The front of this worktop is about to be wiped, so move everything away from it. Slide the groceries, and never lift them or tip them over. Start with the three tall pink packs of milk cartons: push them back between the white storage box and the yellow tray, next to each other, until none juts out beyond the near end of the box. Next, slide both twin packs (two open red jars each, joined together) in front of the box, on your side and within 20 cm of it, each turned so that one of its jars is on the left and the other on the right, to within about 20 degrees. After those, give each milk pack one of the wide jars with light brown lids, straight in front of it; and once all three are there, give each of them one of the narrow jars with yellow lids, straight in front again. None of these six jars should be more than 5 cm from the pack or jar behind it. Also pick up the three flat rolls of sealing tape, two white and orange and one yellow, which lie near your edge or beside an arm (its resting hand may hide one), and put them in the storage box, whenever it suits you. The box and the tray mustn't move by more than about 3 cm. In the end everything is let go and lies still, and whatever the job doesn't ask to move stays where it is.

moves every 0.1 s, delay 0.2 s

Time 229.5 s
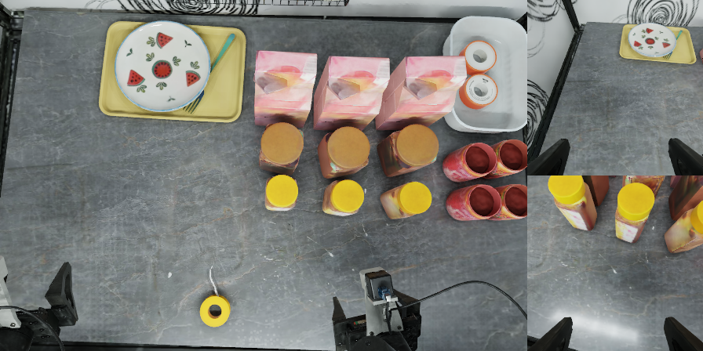C581 R544678234486581557598503520085 L420658247494562578600500508090

R489502485505507498500
R488498489506509500500
R484495489507508502500
R475495484508506502500
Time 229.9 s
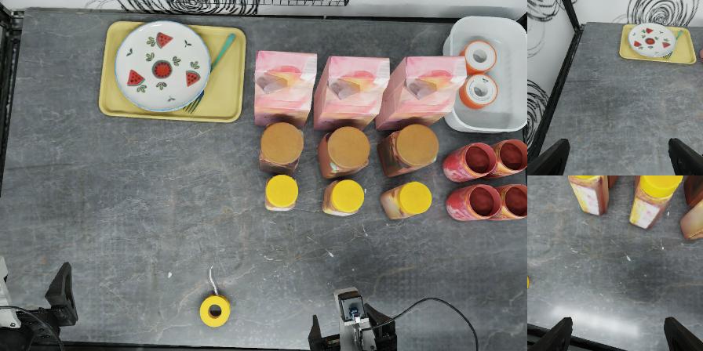C581 R536683226489583555598500519085 L420658247494562578600500508090

R481492490507505503500
R480492492508506503500
R476492492508505504500
R468494487508504503500
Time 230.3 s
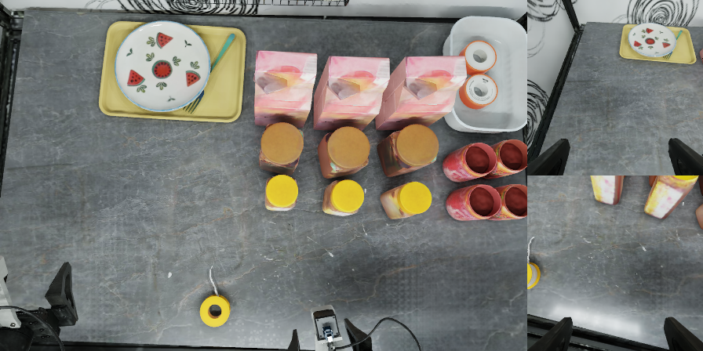C581 R528686219491582556598499519085 L420658247494562578600500508090

R476493492507503503500
R474493494508504504505
R471493495508503505500
R462497491508501504500
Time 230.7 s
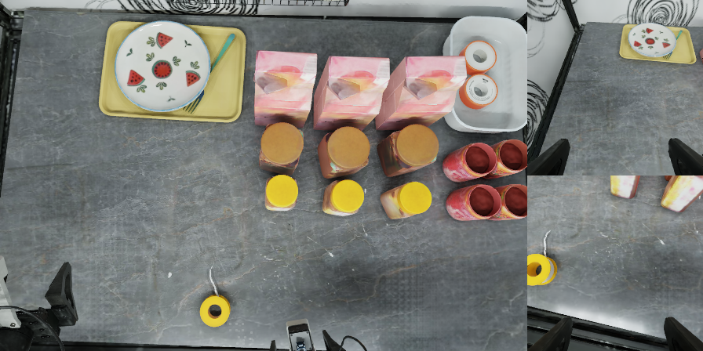C581 R518689214491582557598498518086 L420658247494562578600500508090

R471495495508501504500
R470495497508501504500
R467495498508501504500
R459497497508500503500
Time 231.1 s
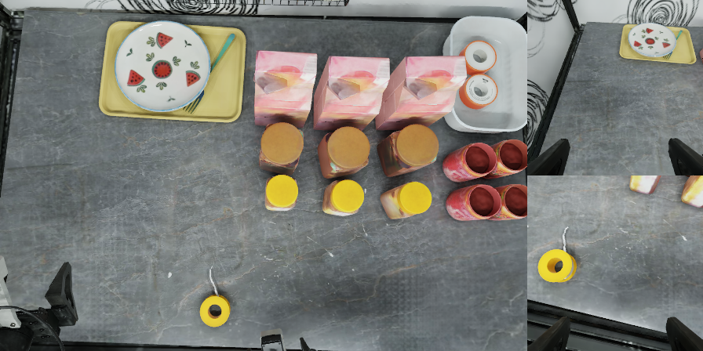C581 R508692210490581558598499519089 L420658247494562578600500508090

R469496498508500503500
R470496503508499503500
R472496506508499503500
R468496508508499502500
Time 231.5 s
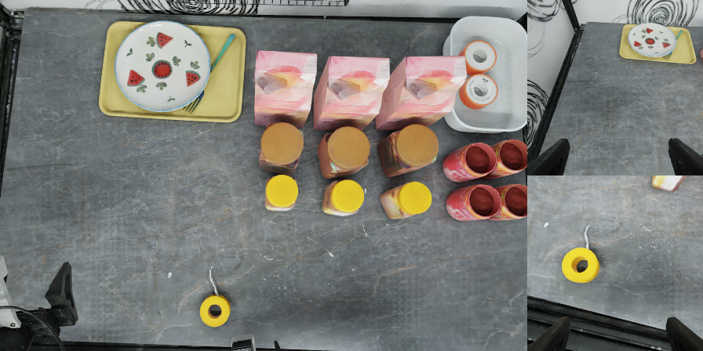C581 R498695208489580559598499520089 L420658247494562578600500508090

R471497508508499502500
R478494508508498501500
R484493511508498501500
R487492513508499501500
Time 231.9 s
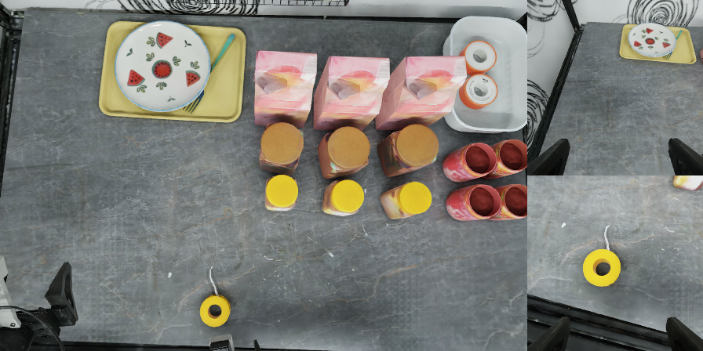C581 R488698208486579560598501521089 L420658247494562578600500508090

R489492514507500500500
R490492514507500500500
R491492513507499500500
R492492513507499500500
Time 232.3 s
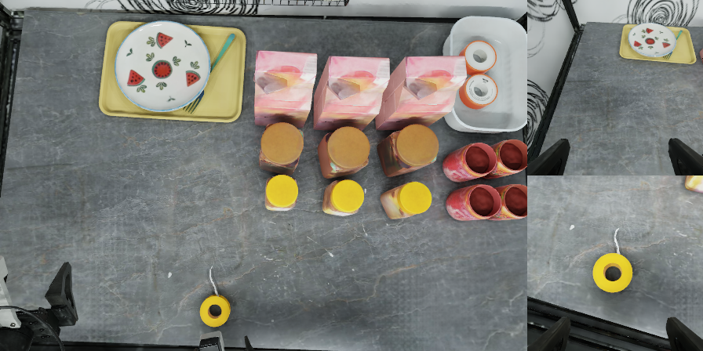C581 R485700209485578561597501523089 L420658247494562578600500508090

R492493513507500500500
R494492512507500500500
R496491510507500500500
R498489508507500500500
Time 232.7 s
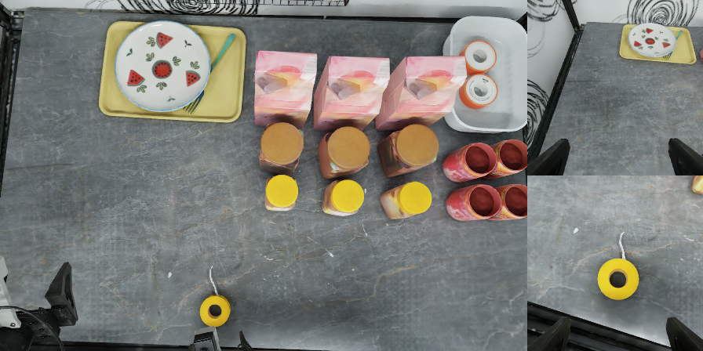C581 R482701211484578561597501524089 L420658247494562578600500508090

R499489508507501500500
R500489508507501499500
R500489508507501499500
R501491507506501499500
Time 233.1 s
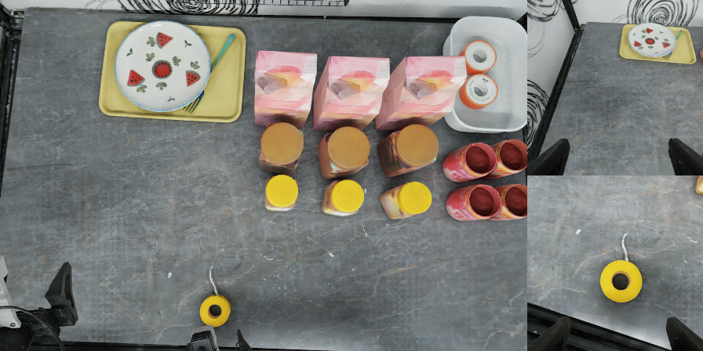C581 R482701212483577561597502524089 L420658247494562578600500508090

R502494505504501499500
R503498503
R502499501
hold
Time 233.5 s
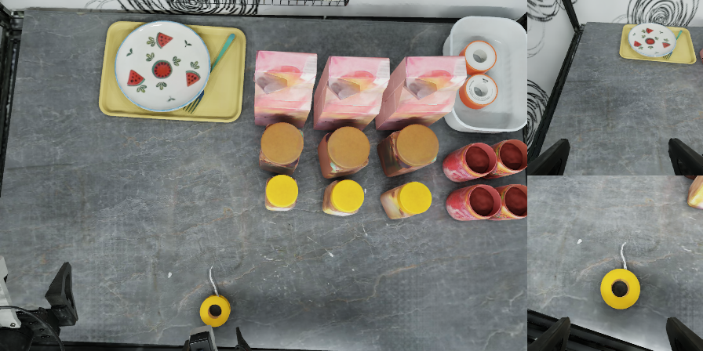C581 R481698213484574565597500524089 L420658247494562578600500508090

hold
hold
hold
R497509505
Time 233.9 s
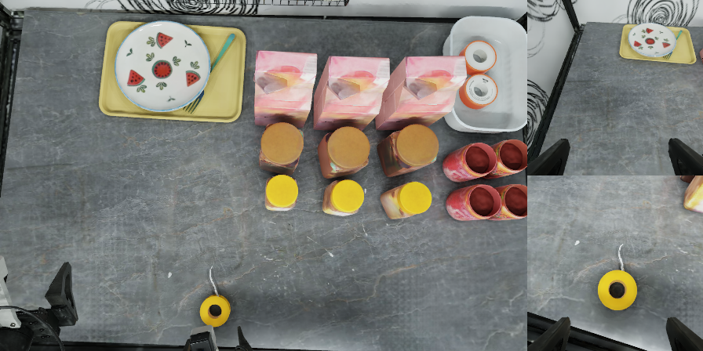C581 R482698214485574566597499523089 L420658247494562578600500508090

R494517510
R492528516
R493537519
R496537517
R497534513
R496526509498498501500
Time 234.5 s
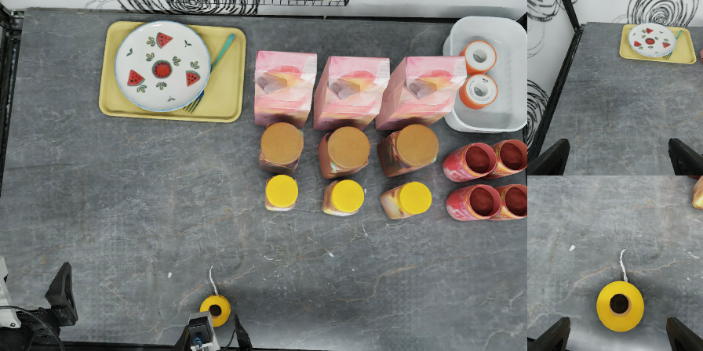C581 R480705219486573567598499522089 L420658247494562578600500508090

R496522506498498502500
R498516503498498502500
R500512500498498501500
R501509498497498500495
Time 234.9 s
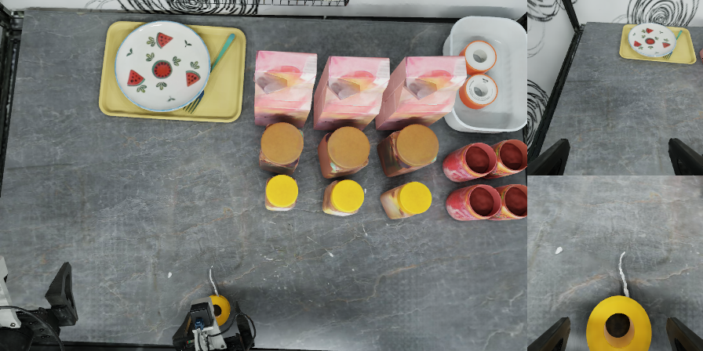C581 R480712223486573567598498522089 L420658247494562578600500508090

R501508497497498500495
R502508497497499500492
R503508497497499500492
R503507498497499500492
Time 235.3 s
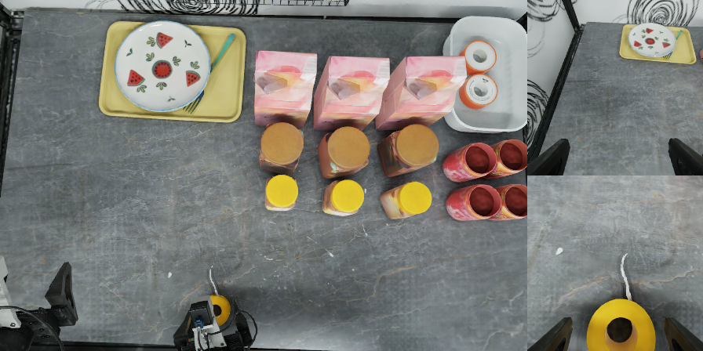C581 R479713224485572567597499523084 L420658247494562578600500508090

R502505498498499500492
R500502499499500500492
R499500499500500500492
R499499499500500500492
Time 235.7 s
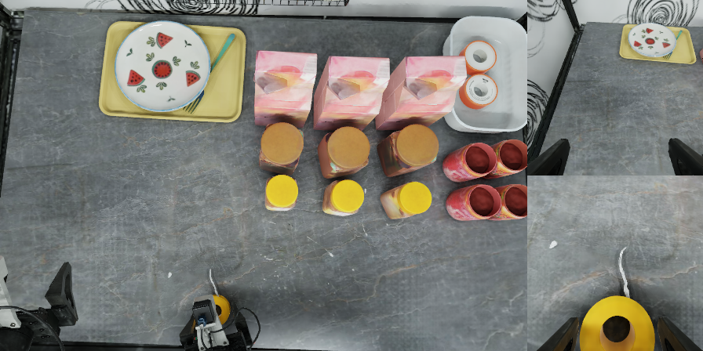C581 R480715223485574566597499524072 L420658247494562578600500508090

R499499500500500500492
R499499500500500500492
R499499500500500500492
R499499500500500500492
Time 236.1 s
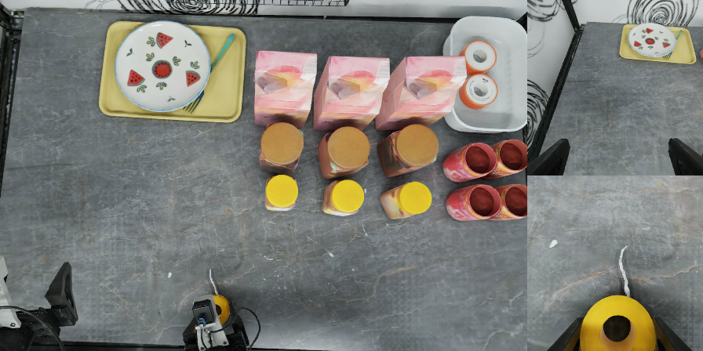C581 R480715223485574565597499524060 L420658247494562578600500508090

R499499500500500500492
R499499500500500500495
R499499500500500500506
R501486493
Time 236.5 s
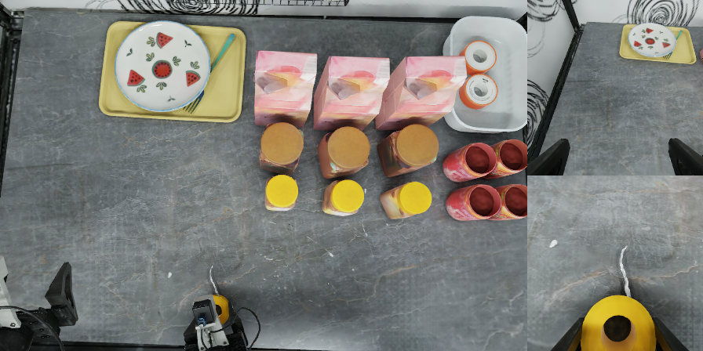C581 R480715223485574565597499524058 L420658247494562578600500508090

R503473486
R505460481
R505449476
R504457483501501504500
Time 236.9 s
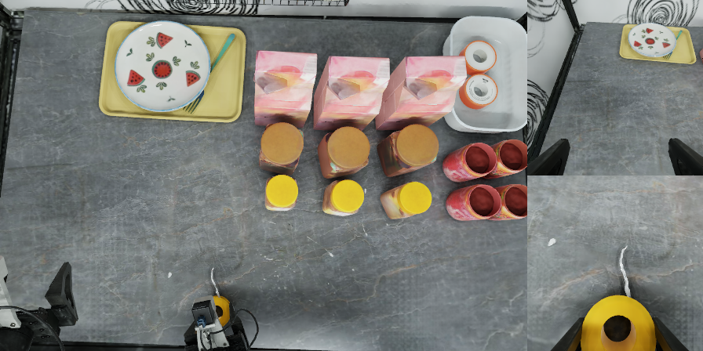C581 R481713222487575565597497524058 L420658247494562578600500508090

R505472492501502503500
R508487499
R507492501
R504492501
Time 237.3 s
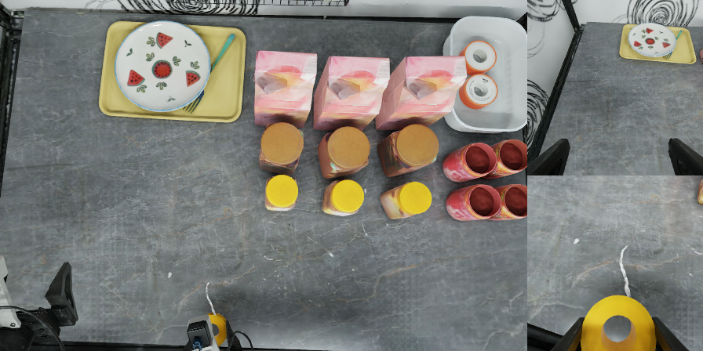C581 R480703216484575564597499525058 L420658247494562578600500508090

R502491502
R501491501502501502500
R500492501
R500493501
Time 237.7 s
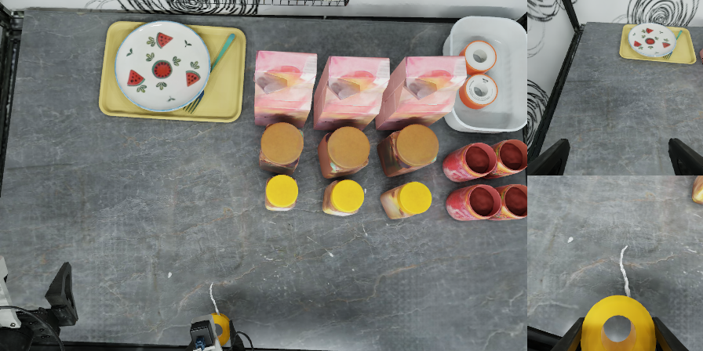C581 R482703216486575564597498523058 L420658247494562578600500508090

R500496501
hold
hold
hold
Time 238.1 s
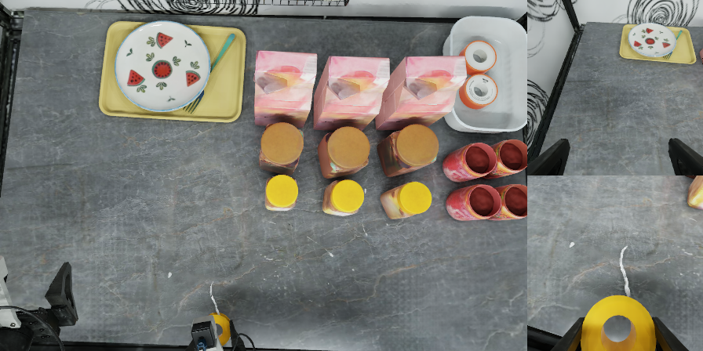C581 R482701217485574565597499523058 L420658247494562578600500508090

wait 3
R511492496
R523484492500502500500
R535478493
R542478497500504499500
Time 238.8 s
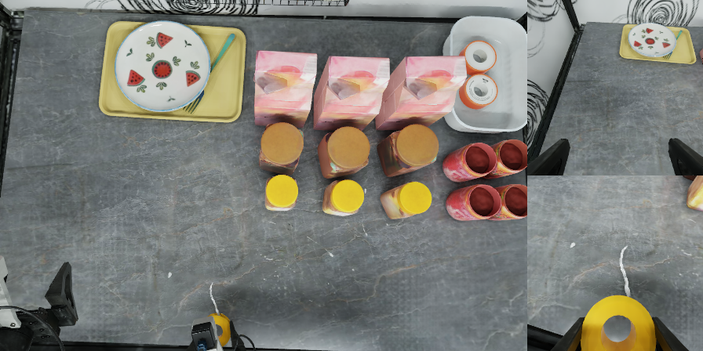C581 R482701216485574566597500523058 L420658247494562578600500508090

R547482502500504497500
R537491503500504496500
R537493506500503496500
R539493508500503496500
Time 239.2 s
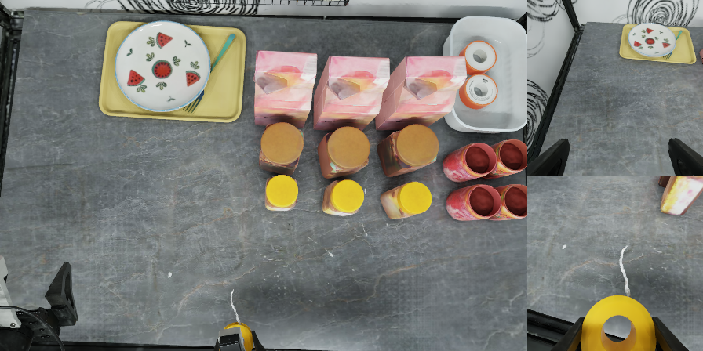C581 R494691214484574566598503521058 L420658247494562578600500508090

R546491511500503496500
R536492509500503497500
R536493513500503496500
R538496516500503495500
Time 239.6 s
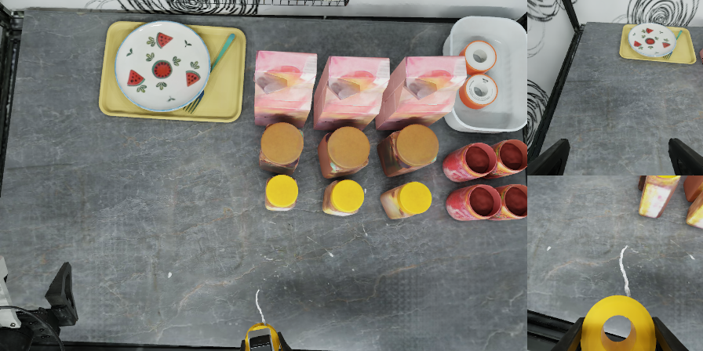C581 R503687214485574566598503520058 L420658247494562578600500508090

R544495518500503495500
R536496514500502495500
R534496514499501495500
R535498516499500494500
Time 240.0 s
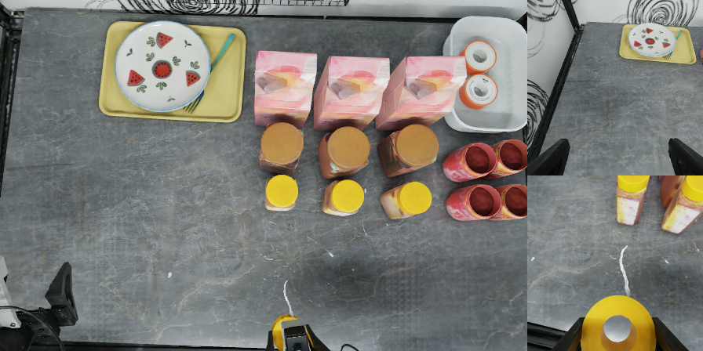C581 R516682219486573567599504515058 L420658247494562578600500508090

R541498520498500494500
R532499514498499494500
R529501513497498494500
R529504514496498494500
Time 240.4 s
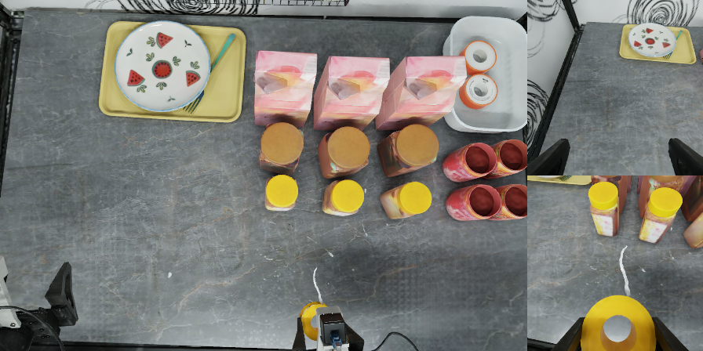C581 R528678225489571569599504511058 L420658247494562578600500508090

R534503518495498494500
R525502514496497496500
R521502514496495497500
R521504516495495497500
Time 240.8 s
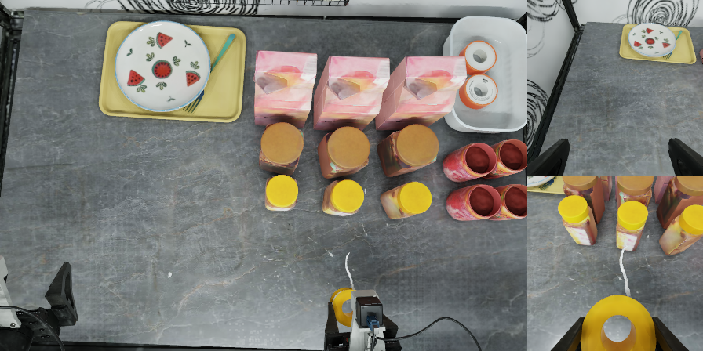C581 R538676230493571570600502507058 L420658247494562578600500508090

R525503521495496498500
R515501516496494499500
R510502518497491499500
R510502521497491500500
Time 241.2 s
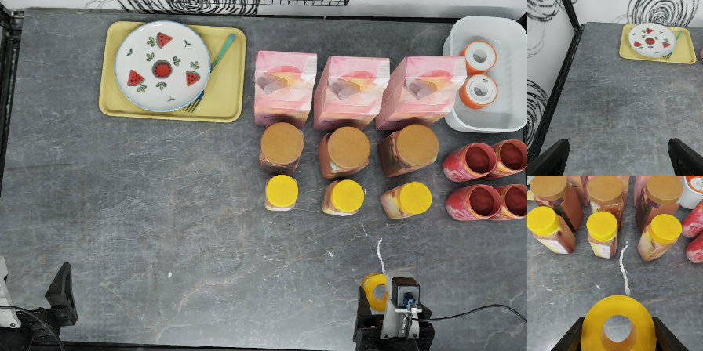C581 R552673237499572569600500501058 L420658247494562578600500508090

R517501528497493501500
R509500523498492502500
R505498525499489503500
R504496529500489504500
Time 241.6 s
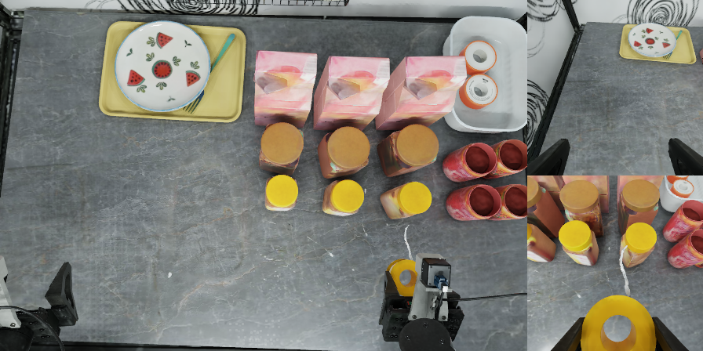C581 R563673243503574568600498498058 L420658247494562578600500508090

R512495536501491504500
R505492531502491504500
R503487535505490505500
R505484539506490505500
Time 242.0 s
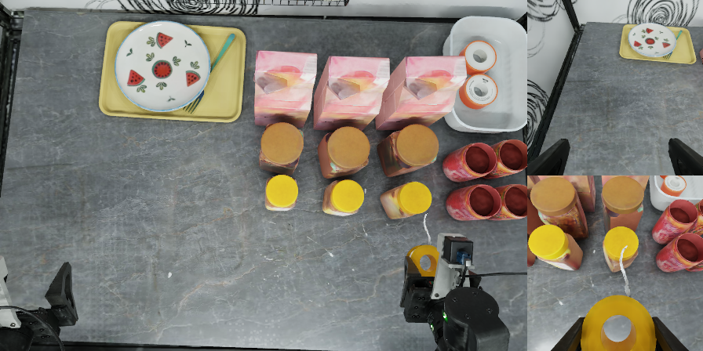C581 R572675249504577564600497497058 L420658247494562578600500508090

R513482544507493505500
R509483539507493504500
R507484540507492504500
R510486542507492504500
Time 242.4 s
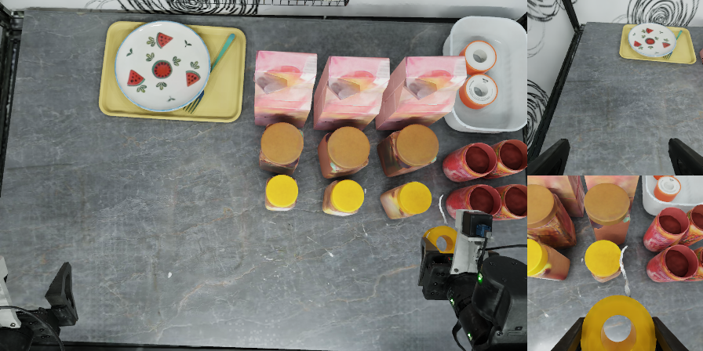C581 R579675257504578562600497497058 L420658247494562578600500508090

R516486547507494504500
R512487540507494504500
R510487541508494504500
R512488544508494503500
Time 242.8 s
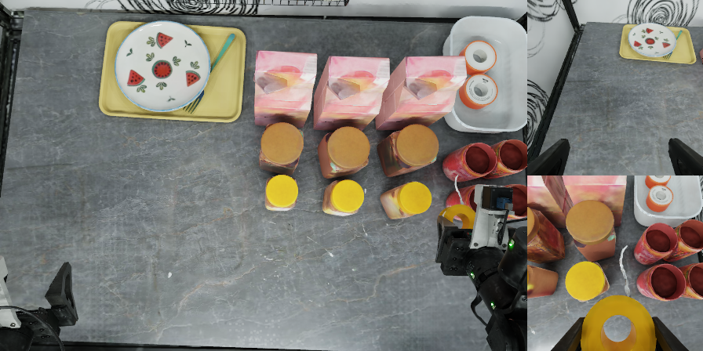C581 R585675264504579562600497497058 L420658247494562578600500508090

R517489550507495503500
R513490543507495503500
R513490543507495503500
R513491544507496503500
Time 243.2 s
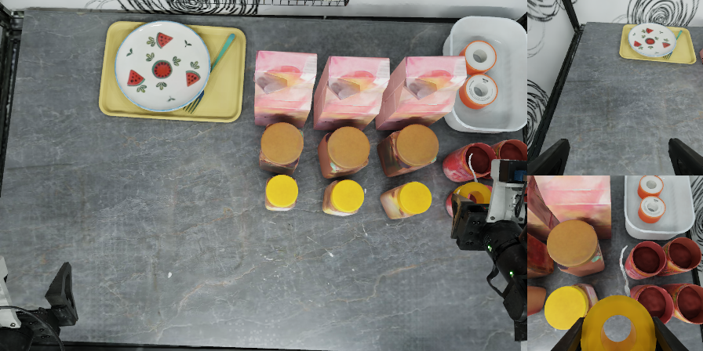C581 R593675275504579562600498497058 L420658247494562578600500508090

R518493550507496503500
R513495542507496503500
R513496542507496503500
R513496544507496503500
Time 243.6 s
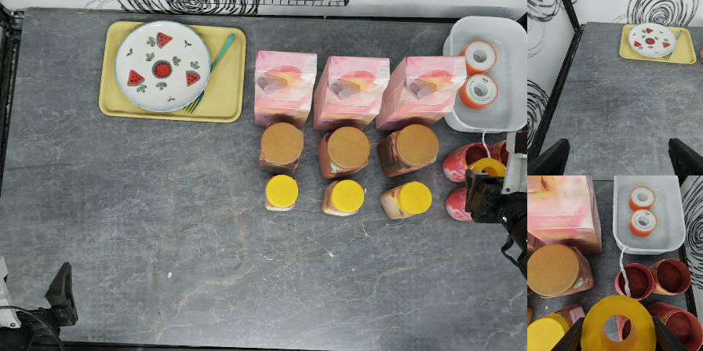C581 R599675285504578562600498496058 L420658247494562578600500508090

R517497552507497503500
R514498543506497503500
R513501542506497504500
R513502544506496504500
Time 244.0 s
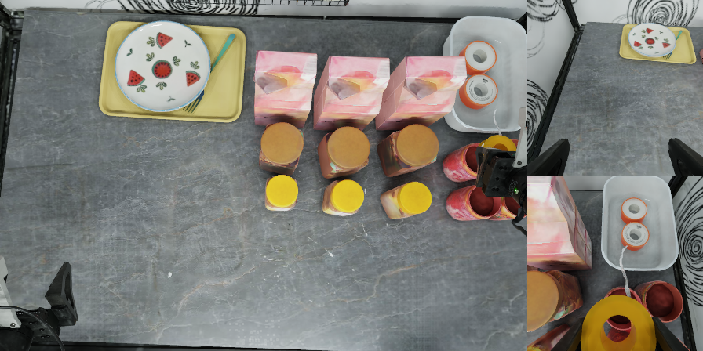C581 R605676295505578563600497495058 L420658247494562578600500508090

R515503551506497503500
R512504542505497503500
R510507541505497503500
R511508543505497503500
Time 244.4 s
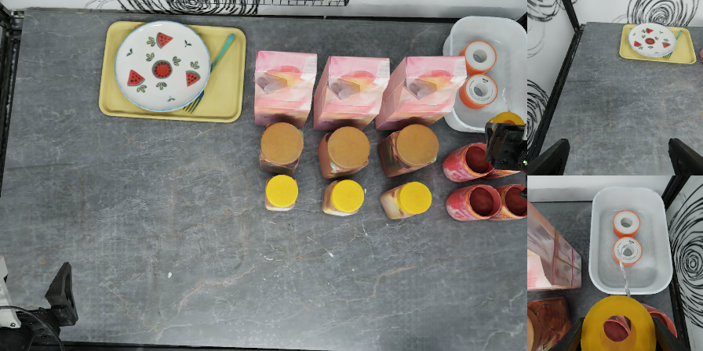C581 R611678306506577563600498494058 L420658247494562578600500508090

R514511549505498503500
R511512539504498504500
R509517537503498504500
R508518538502499504500
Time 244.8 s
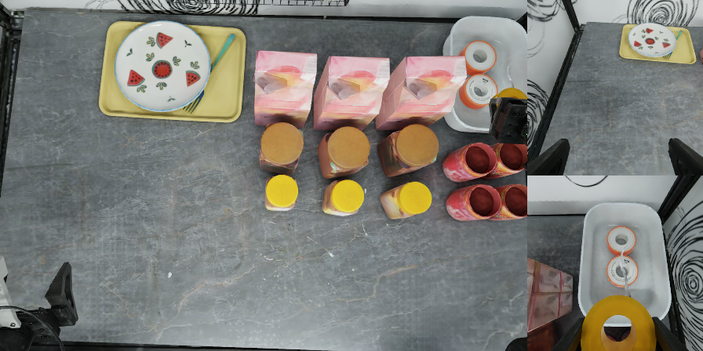C581 R615680318506576565600497494058 L420658247494562578600500508090

R509520546503499503500
R506521536502499504500
R504529531501499504500
R502533530501499504500
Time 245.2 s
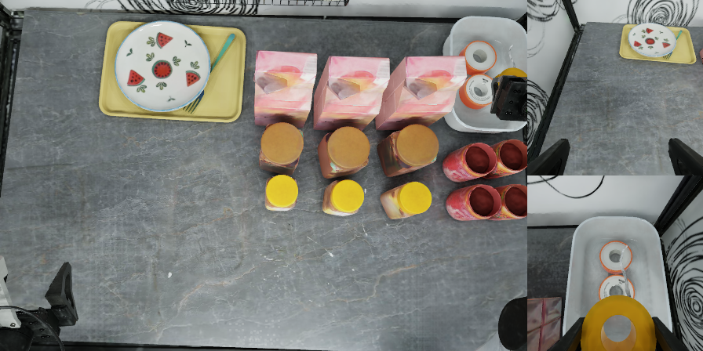C581 R619684329507575566600497493058 L420658247494562578600500508090

R501532533502499504500
R499536531502499504500
R497539529502499503500
R495536527502498503500
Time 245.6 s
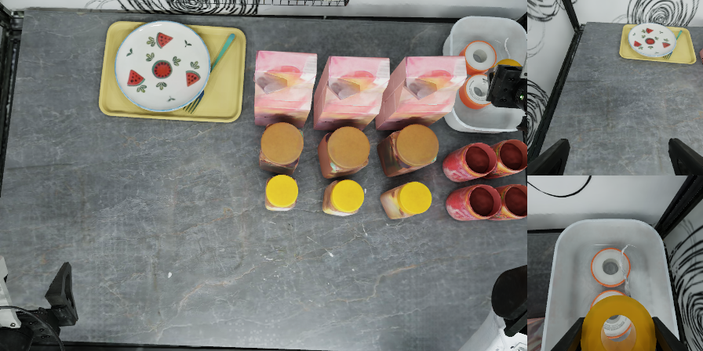C581 R621691335507576565600497491058 L420658247494562578600500508090

R496533527503498503500
R496527525504498503500
R497524522504498503500
R497517517505498503500
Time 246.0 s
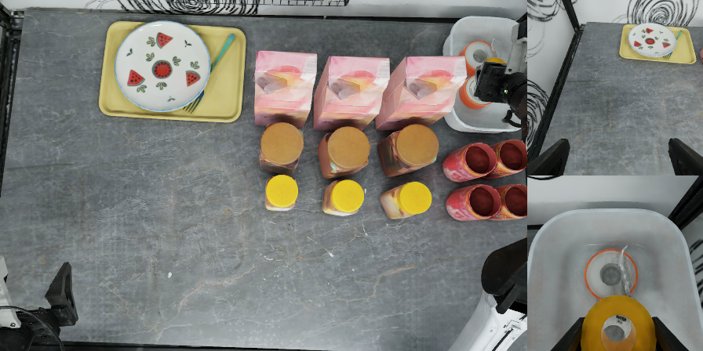C581 R621702341508577563600498491058 L420658247494562578600500508090

R496511514505497503500
R496508512504497503500
R495508511504497503500
R495508510504497503514
